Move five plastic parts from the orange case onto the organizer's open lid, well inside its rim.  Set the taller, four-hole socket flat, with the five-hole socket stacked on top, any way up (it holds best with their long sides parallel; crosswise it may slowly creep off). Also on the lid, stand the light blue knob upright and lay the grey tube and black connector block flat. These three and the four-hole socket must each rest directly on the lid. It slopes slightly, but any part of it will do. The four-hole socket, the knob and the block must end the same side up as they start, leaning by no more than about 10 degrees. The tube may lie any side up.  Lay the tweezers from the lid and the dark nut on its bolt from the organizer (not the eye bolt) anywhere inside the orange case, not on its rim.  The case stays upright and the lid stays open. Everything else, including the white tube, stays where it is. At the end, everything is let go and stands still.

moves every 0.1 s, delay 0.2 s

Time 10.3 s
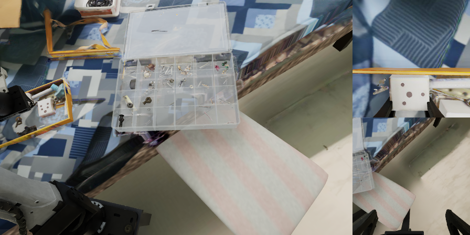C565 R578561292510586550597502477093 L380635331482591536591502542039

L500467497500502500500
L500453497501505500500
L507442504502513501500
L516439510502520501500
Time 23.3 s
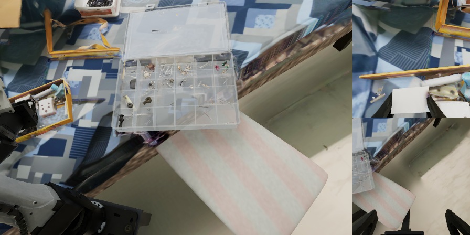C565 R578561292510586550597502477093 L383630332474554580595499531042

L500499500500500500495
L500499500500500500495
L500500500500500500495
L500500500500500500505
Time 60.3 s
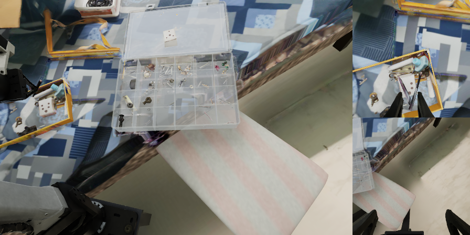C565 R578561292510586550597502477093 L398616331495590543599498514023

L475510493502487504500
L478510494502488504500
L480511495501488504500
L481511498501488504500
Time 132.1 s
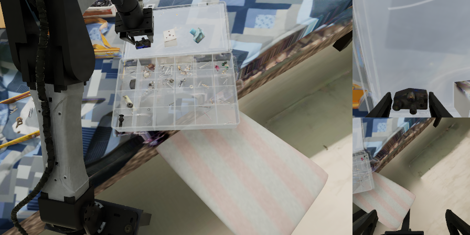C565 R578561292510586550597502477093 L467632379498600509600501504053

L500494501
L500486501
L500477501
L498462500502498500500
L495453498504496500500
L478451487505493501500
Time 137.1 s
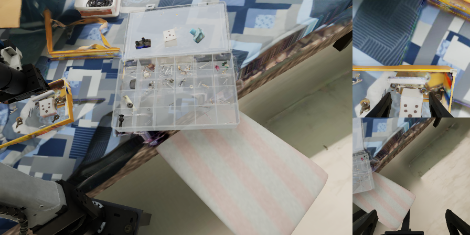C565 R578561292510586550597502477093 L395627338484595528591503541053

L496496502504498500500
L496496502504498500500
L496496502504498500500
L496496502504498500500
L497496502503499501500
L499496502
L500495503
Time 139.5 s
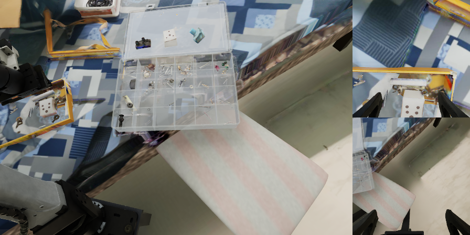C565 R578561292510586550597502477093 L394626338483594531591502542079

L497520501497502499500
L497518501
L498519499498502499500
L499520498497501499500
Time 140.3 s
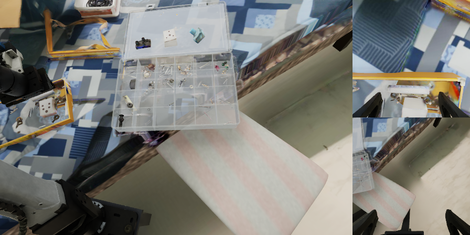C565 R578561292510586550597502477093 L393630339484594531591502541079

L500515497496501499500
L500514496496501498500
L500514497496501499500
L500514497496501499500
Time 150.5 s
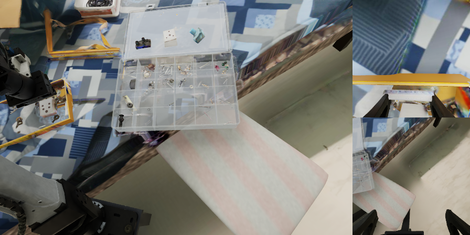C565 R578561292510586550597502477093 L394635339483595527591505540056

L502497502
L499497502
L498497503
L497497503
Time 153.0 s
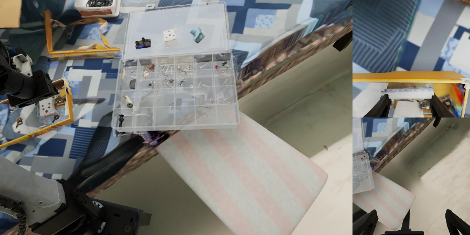C565 R578561292510586550597502477093 L396635339485595528592503540056

L499505499
L499505499
L500506498
L500505498
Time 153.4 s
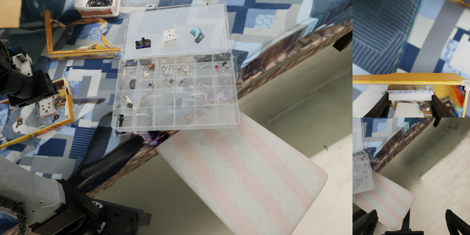C565 R578561292510586550597502477093 L395635339485595528592503540056

L500505498
L500505498
L500505498
L500505498
L500505498
L500505498
L500505498
L500505498
L500505497
L500505497
L500505497498500499495
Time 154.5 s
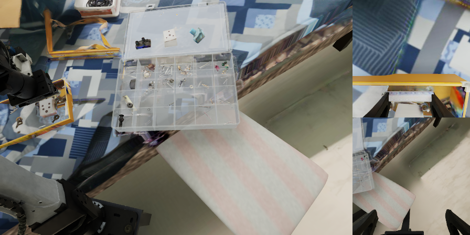C565 R578561292510586550597502477093 L395635340484594529592503540056

L500505497498499499495
L501505497498500499491
L501505497498500499491
L502505496498500498491
L502505496498500498491
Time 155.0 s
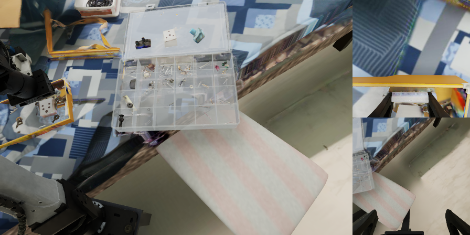C565 R578561292510586550597502477093 L395635340484594529591503540049

L502505496498500498495
L502505496498500498495
L502505496498500498495
L502505496498500498506
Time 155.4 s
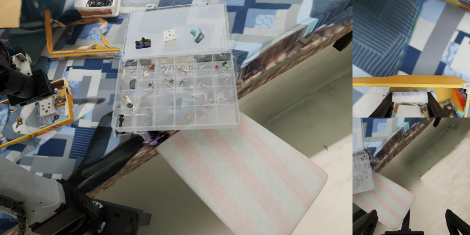C565 R578561292510586550597502477093 L395635340484594529591503540047

L502505496
L503505496
L503505496
L503505496
L503505496
L503505496
L502500498
L501496499
L502492499
L501488501
L500489500
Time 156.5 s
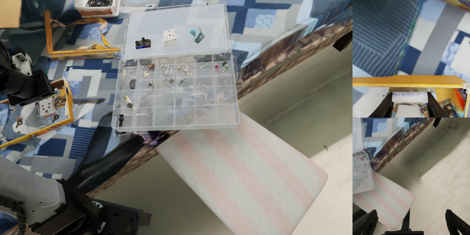C565 R578561292510586550597502477093 L395635340484594529591503540047

L499489501
L498489502
L497489504
L497489504
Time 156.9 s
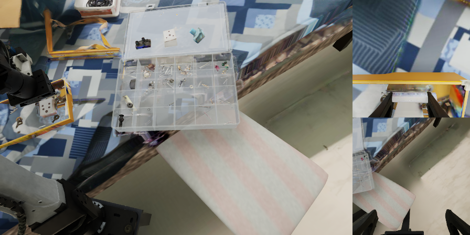C565 R578561292510586550597502477093 L396635339486595527592502540047

L497489504
L497489504
L496489504
L496490504
L496490504
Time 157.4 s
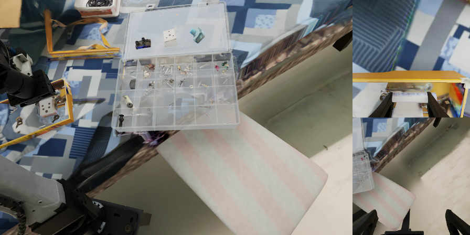C565 R578561292510586550597502477093 L396635339487596526592502540047

L496490505
L496490505
L496490505
L496490505
L496490505
L496490505502500502500
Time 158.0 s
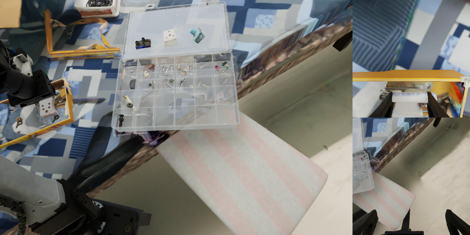C565 R578561292510586550597502477093 L396635338487596525592502540047

L496491505502500502500
L497493503
L498494502
L498495501
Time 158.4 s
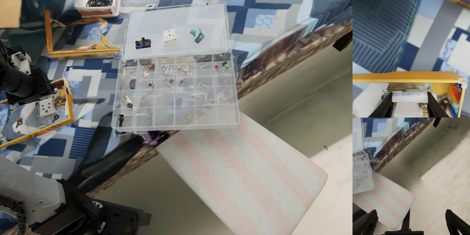C565 R578561292510586550597502477093 L396634339486596526592502540047

L498495501
L498495502
L498495502
L498495502
L498495502
L498486502
L498477501
L498463502
L499453502502501501500
L513449510501505501500
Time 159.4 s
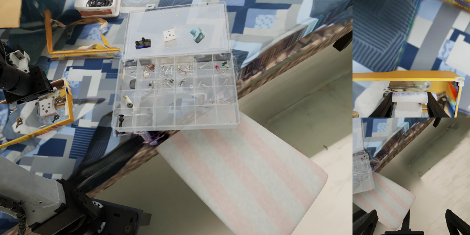C565 R578561292510586550597502477093 L395631340487596526592502540047

L528451515499509499500
L540466519497510498500
L543479517496508498500
L540489515496504498500
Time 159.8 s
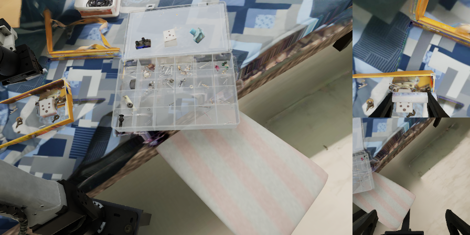C565 R578561292510586550597502477093 L399615346486594530594503535047

L525495507496501498500
L522499511496500499500
L524503515496500500500
L530506520496501500500
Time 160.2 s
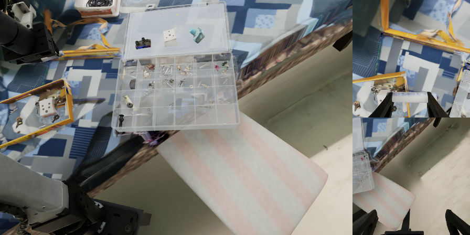C565 R578561292510586550597502477093 L412609352491595531597501526047

L524507515496501500500
L521507515497500500500
L521507517497500501500
L527507522497501501500
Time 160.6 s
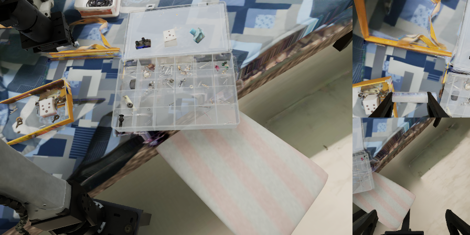C565 R578561292510586550597502477093 L423608359494595530598500522047

L523508517497501501500
L523508516497501501500
L523508517497500501500
L527507523497501501500
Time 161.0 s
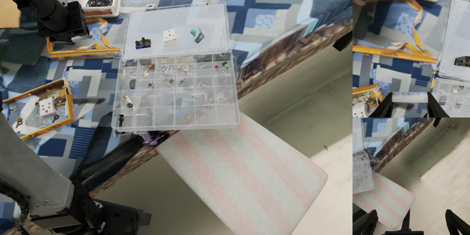C565 R578561292510586550597502477093 L432608365495595530598499519047

L522508516497501501500
L522510515496501502500
L523510516496501502500
L526510522497501502500
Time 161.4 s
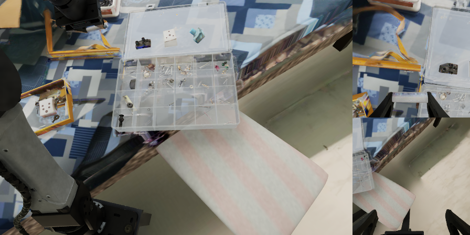C565 R578561292510586550597502477093 L440608372497595531599499516047

L531513522496502502500
L532515521496502502500
L524515517496501502500
L523518516495501502500
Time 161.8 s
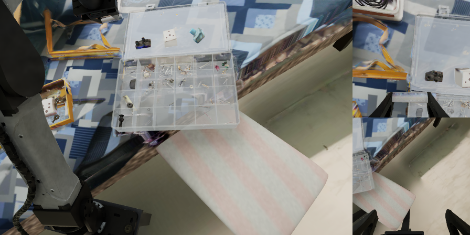C565 R578561292510586550597502477093 L451608380498595531599498512047

L524521517495502502500
L517520513496501502500
L518526510495503502500
L517528509495503502500
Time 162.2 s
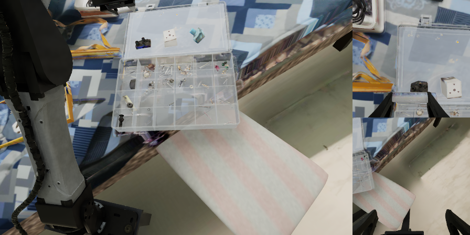C565 R578561292510586550597502477093 L461610387500595531600498508047

L512524510497502502500
L511528506496503502500
L509529504496503502500
L507525506497503502500
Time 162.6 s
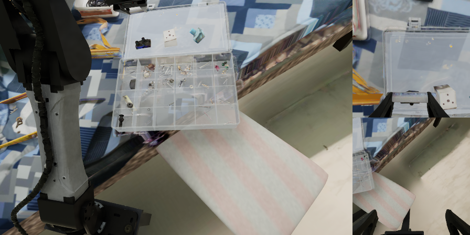C565 R578561292510586550597502477093 L467615391501596529600498505047

L505527504498503502500
L504526503498503502500
L503525503498503502500
L502525502498503502500
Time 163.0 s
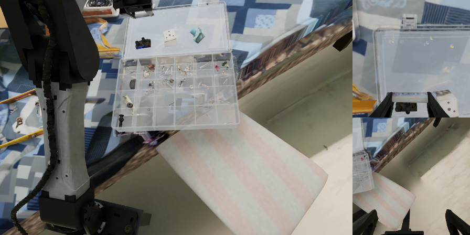C565 R578561292510586550597502477093 L469619392501596527600498503047

L502526501498503502500
L501525501498504502500
L501526500498504502500
L501525500498503502500
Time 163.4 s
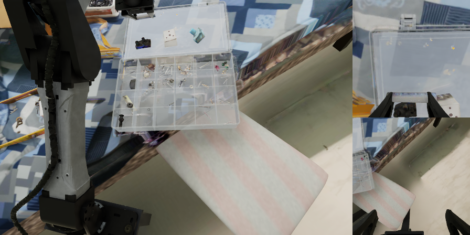C565 R578561292510586550597502477093 L470622393501596528600498502047

L501526499497503501500
L501524499497503501500
L501523498497503501500
L501522498497503502500
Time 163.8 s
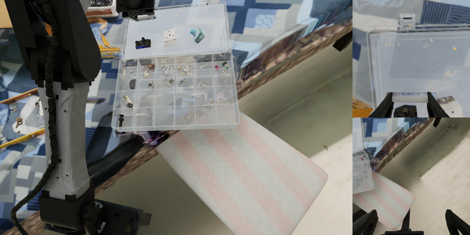C565 R578561292510586550597502477093 L470623393501596528600498501047

L500522498497502502500
L500521498497502502500
L500521498497502502500
L500521497497502502500
L500520497497502502500
L500520497497502502500
L500519498497502502500
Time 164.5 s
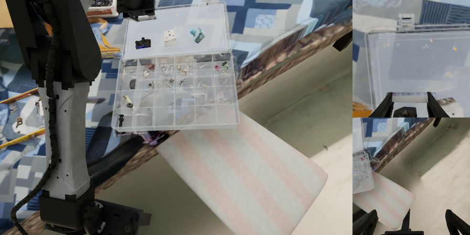C565 R578561292510586550597502477093 L470624394502596528600498501047

L500519498497502502500
L500519498497502502500
L500519498497502502500
L500519498497502502500
L500516498498502501500
L500510498
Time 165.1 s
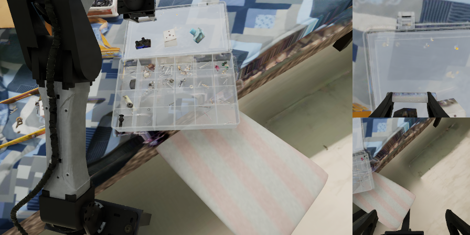C565 R578561292510586550597502477093 L470626393501596527600499500047

L500503499
hold
L500498501
hold
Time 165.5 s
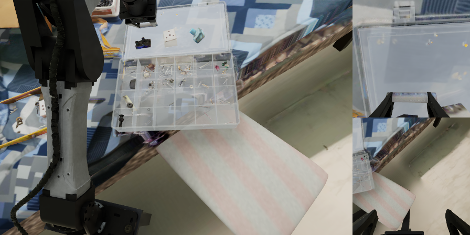C565 R578561292510586550597502477093 L470629393501597525600499499047

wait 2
L500501500
L500504500
L500507500
L500507500
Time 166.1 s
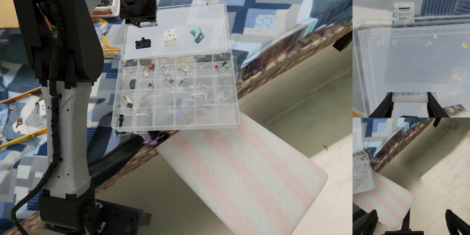C565 R578561292510586550597502477093 L470630393501597525600499499047

L500506501
L500506501
L500500500
L500500500
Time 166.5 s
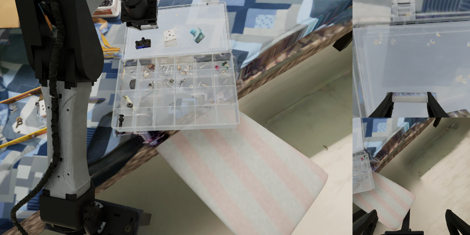C565 R578561292510586550597502477093 L470632393501597526600499499047

hold
hold
L500500499499500500525
L500500498499500500525
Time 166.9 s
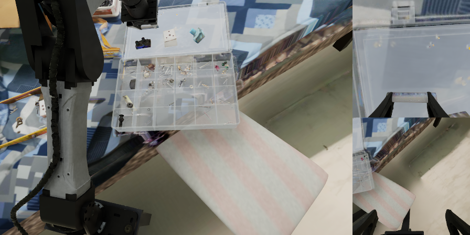C565 R578561292510586550597502477093 L470632393501596527600499499047

L500500499499500500515
hold
hold
hold
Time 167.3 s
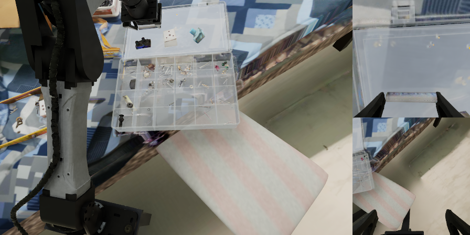C565 R578561292510586550597502477093 L470632393501596526600499499071

L500491499
L500481500
L498466498502498500500
L495456495503497501500
L485459484503495501500
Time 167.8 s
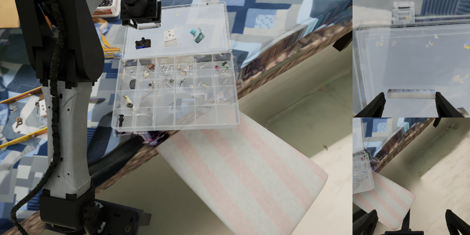C565 R578561292510586550597502477093 L470630394501596526600499499071

L477451478505494501500
L470445475508492501500
L474451490511493501500
L470462491511493501500
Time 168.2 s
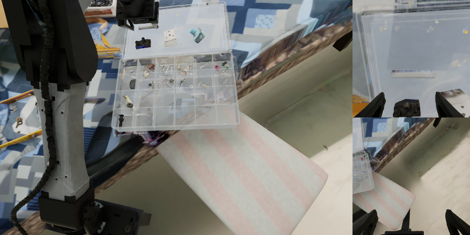C565 R578561292510586550597502477093 L468625386500598522600500499071

L467474487510493501500
L463480476507493501500
L470475486509494501500
L470471490511495501500
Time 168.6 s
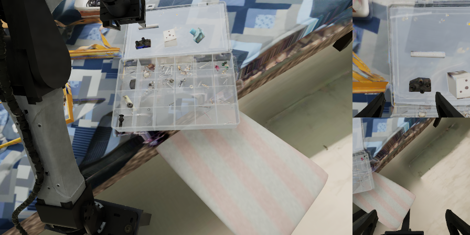C565 R578561292510586550597502477093 L460619379498597525600501504071

L470474487511497501500
L464479478509497502500
L471480485509497501500
L472479486510497501500
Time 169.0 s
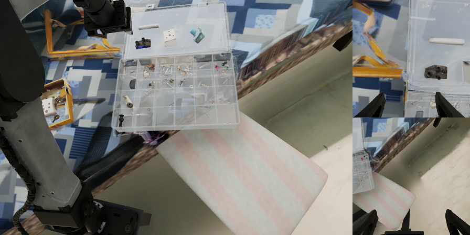C565 R578561292510586550597502477093 L451617372497596527600501509071

L472480484510497501500
L466482476509497501500
L472481485509497501500
L473481485510497501500
